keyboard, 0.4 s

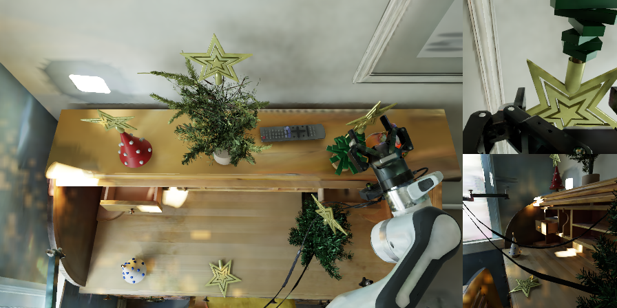R 296 762 431, -38 -21 90, -92 2 -39, 83. Camera 1413, -4 91 42, 100 4 0

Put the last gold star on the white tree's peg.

> d2 s4 x1
